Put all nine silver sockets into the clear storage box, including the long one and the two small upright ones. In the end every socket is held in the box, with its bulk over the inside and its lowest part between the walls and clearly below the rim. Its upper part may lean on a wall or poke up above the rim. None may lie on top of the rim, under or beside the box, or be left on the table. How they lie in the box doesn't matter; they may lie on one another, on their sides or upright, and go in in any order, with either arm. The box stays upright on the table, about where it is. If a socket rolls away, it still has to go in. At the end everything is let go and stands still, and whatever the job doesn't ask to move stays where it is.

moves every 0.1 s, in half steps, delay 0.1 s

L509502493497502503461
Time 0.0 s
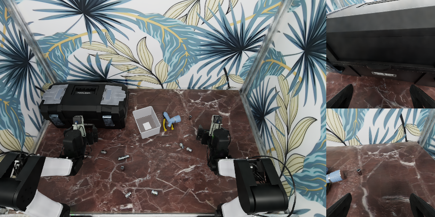C551 R560699375503535594600504495091 L409700373480535591598513517092

L518504485494502506461
L519506481483508518479
L518504479474512527500
L510506478467514535500
L510506482464516538500
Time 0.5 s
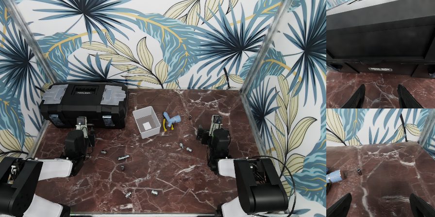C551 R560699375503535594600504495091 L412700370481542589597522510053

L512510483461520539500
L512516479458522541500
L510516476458526541500
L512516477459528539500
L514512477460530537500
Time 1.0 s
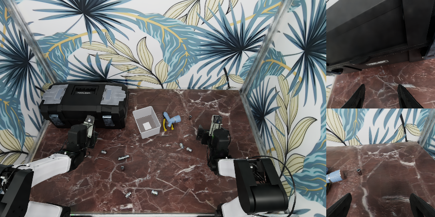C551 R560699375503535594600504495091 L414702368481558579589545488053

L518510479460532535500
L519510477460534535500
L519510475461536533500
L517512474462538531500
L517512474460538529500
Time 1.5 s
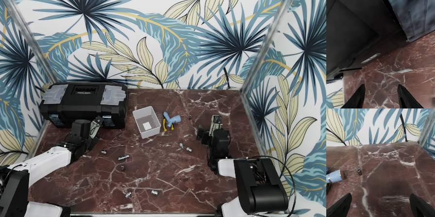C551 R560699375503535594600504495091 L417703365483571569574555462053

L519516475460540529500
L521518476459542526500
L520522473459544526500
L521520471458544524500
L521518471459546522500
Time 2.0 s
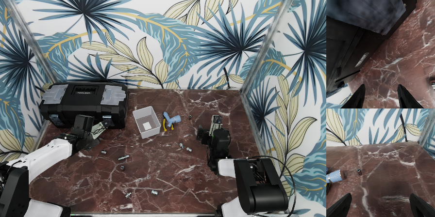C551 R560699375503535594600504495091 L420705363485582556553554435053

L522518472459546520500
L521518469459548520500
L522520467460548518500
L520518467461550516500
L520516467459550513500
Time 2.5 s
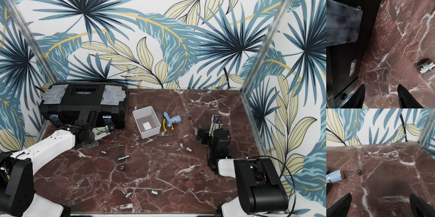C551 R560699375503535594600504495091 L422706360488589543531545416053

L520516467460550512500
L522516467461550510500
L521516465461552508500
L521516463459554507500
L521514463460554505500
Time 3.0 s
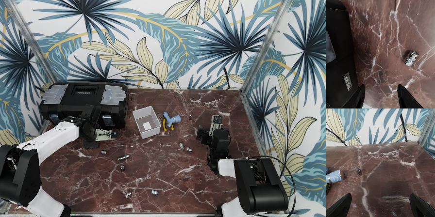C551 R560699375503535594600504495091 L425708358492596528502528404053

L522514461459554503500
L521514458460554501500
L521514458460554499500
L518510462468540500500
L516510461471534498500
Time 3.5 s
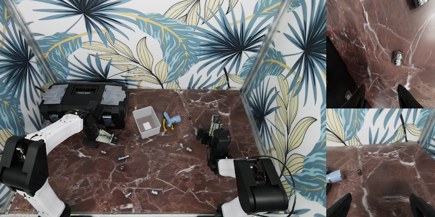C551 R560699375503535594600504495091 L428710356496599513473511405053

L516510459473528497500
L519510462474528495500
L519510464476524496500
L515506469480518497500
L512504472484512497500
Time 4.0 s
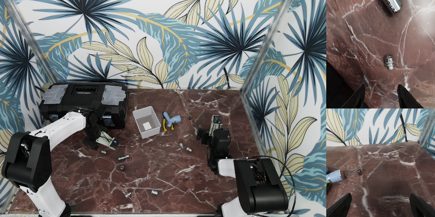C551 R560699375503535594600504495091 L430711353497600507461505408053

L507502475486508497500
L506502477486506497500
L506502477486504497500
L506502477486504497500
L505502480488504498500
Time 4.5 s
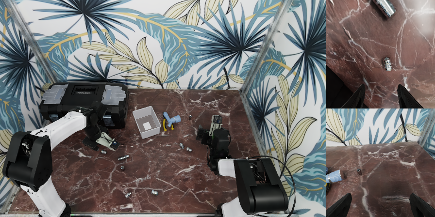C551 R560699375503535594600504495091 L430711352498600504459503409053

L503502484492502499500
L503502491
L501500496
hold
hold
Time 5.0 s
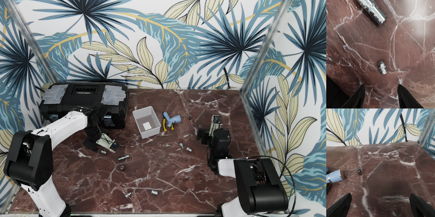C551 R560699375503535594600504495091 L431711350499600500458499409053

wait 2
L503512499502488501500
L506524494502476501500
L507536492500466500500
L505544491500460500500
L501536496502468501500
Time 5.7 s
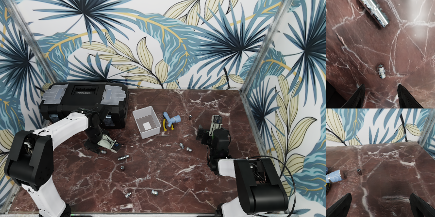C551 R560699375503535594600504495091 L432715349498600499470498405053

L502532501502478501500
L503528503504486499500
L501528503503492499500
L501530498502494501500
L500528500
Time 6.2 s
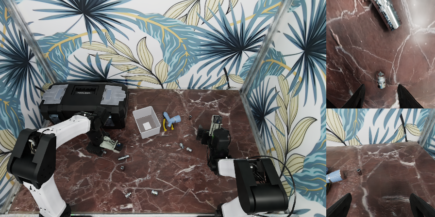C551 R560699375503535594600504495091 L432719349499600499476499403053

L500528500
L498524499
L498518499
L499514497
L499512497
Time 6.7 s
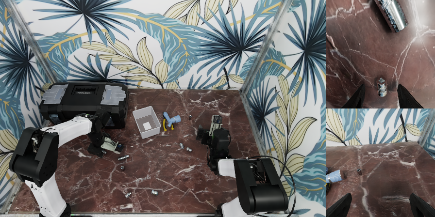C551 R560699375503535594600504495091 L432721349499600500476500403053

L499512496
L498510495
L498510495
L498508495
L500504500
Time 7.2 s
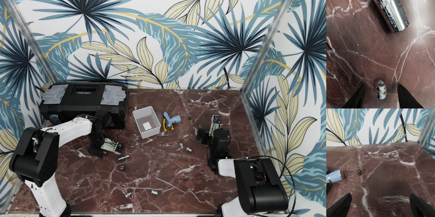C551 R560699375503535594600504495091 L432722349499600500477499403053

hold
hold
hold
hold
hold
L498500499500500500460
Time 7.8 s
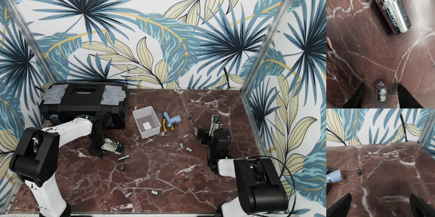C551 R560699375503535594600504495091 L432722349499600500478500402044

L498500499500500500460
L498500499500500500477
L497500501500500500494
L497500501500500500494
L497500501500500500494
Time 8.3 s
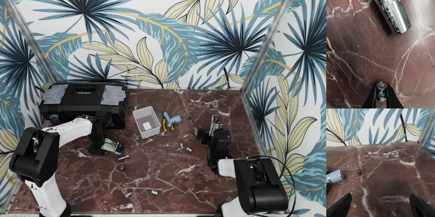C551 R560699375503535594600504495091 L432722349499600500478500402016

L498482499500500500505
L500466500
L505438504503494499500
L511412512506488496500
L525398526511484493500
L537396528511484491500
